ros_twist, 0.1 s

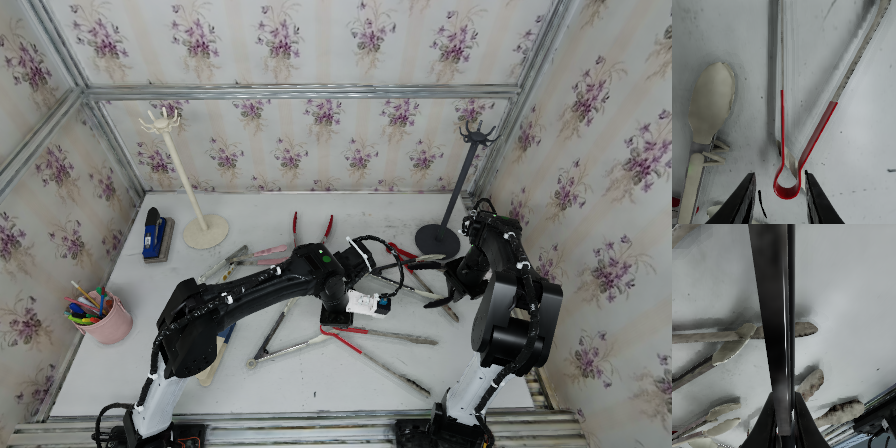R 293 -374 105, -7 11 -99, -90 -44 1, 11. L 235 -98 107, 2 -22 -97, -99 13 -5, 36. Camera -136 -58 891, 65 -2 -76, -2 -100 2

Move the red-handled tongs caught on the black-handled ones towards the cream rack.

right_twist: {linear: {x: 0.000, y: -0.003, z: 0.007}, angular: {x: 0.00, y: 0.00, z: 0.00}}
right_gripper: {position: 0.000}
left_twist: {linear: {x: 0.000, y: 0.000, z: 0.000}, angular: {x: 0.00, y: 0.00, z: 0.00}}
left_gripper: {position: 0.036}
